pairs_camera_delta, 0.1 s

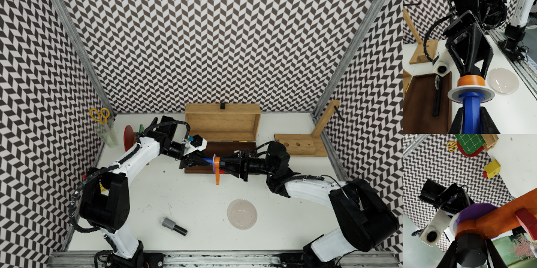R 79 105 770, -99 -6 15, -1 95 31, 31. L 19 98 782, 92 34 19, -17 79 -59, 21. Camera 879, -2 -63 -77

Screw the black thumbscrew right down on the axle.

R: position x=+1 y=-1 z=+1 rotation rx=+0.5 ry=+0.5 rz=+0.4 grip=-31 | L: grip=-21
